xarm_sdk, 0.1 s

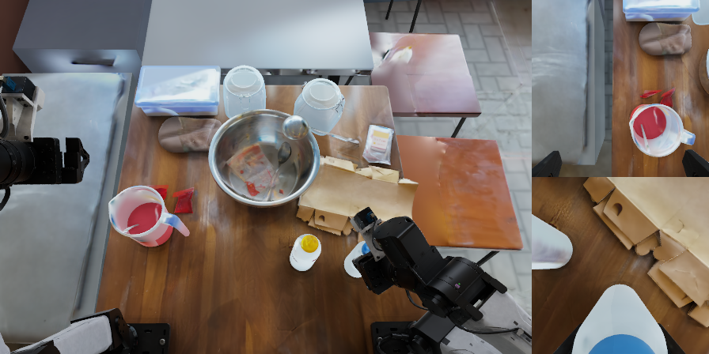R 157 -197 104, 37 23 -90, 50 -87 -1, 53. L 271 356 325, 48 0 -88, 0 -100 0, 95. Camera -2 24 861, 41 -2 -91, -1 -100 1
right.set_servo_cartesian([156.8, -197.0, 104.4, -179.3, -26.0, 29.7])
right.set_gripper_position(475)
left.set_servo_cartesian([270.8, 355.7, 324.7, 180.0, -28.7, -0.1])
left.set_gripper_position(850)

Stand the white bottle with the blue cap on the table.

right.set_servo_cartesian([161.3, -197.1, 97.0, -180.2, -27.2, 29.6])
right.set_gripper_position(114)
left.set_servo_cartesian([270.8, 355.7, 324.8, 180.0, -28.7, -0.1])
